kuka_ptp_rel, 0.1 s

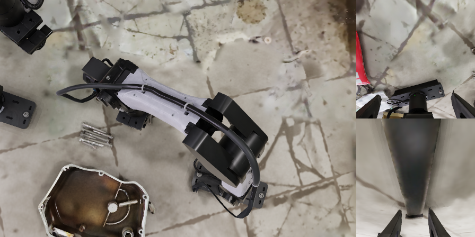R joints 72 116 73 -64 4 -13, 97 -40 16, -2 -29 -96, 100 -6 0, 32. L joints -18 66 60 -83 1 2, 156 259 163, 1 -1 -100, -34 -94 0, 91. Camera -20 -8 874, 16 -14 -98, 32 -93 18

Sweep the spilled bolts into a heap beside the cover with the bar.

R: PTP_REL {A1 0.02, A2 -0.54, A3 0.21, A4 -0.63, A5 0.07, A6 -0.24}
R: GRIP(74.2)
L: GRIP(91.8)
